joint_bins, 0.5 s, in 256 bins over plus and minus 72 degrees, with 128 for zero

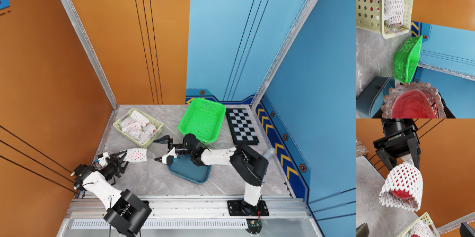R joints 53 107 58 50 -40 -55, 221 164 209, -5 100 -1, 58 3 82, 95. L joints 58 52 35 -73 77 -8, 199 311 194, 82 -52 -23, 27 0 96, 51. Camera -135 50 879, 65 0 -76, 0 -100 0

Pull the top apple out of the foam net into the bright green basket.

128 128 128 127 128 127 239 128 129 128 128 128 128 27
